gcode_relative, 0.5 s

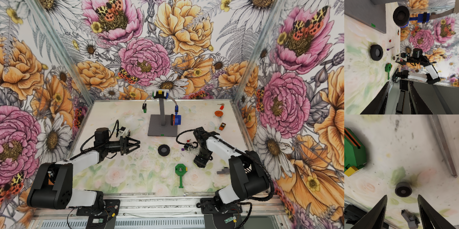R 214 -231 42, -2 -1 -100, 83 -55 -1, 61. L 269 125 150, 20 -96 -21, 1 -21 98, 38. Camera -140 -58 887, 64 -1 -77, -1 -100 0

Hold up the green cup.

T1 G91 G1 X-1.1 Y46.7 Z28.7 A6.7 B-3.3 C33.1 S62.2
T2 G91 G1 X0.0 Y0.0 Z0.0 A0.0 B0.0 C0.0 S38.1
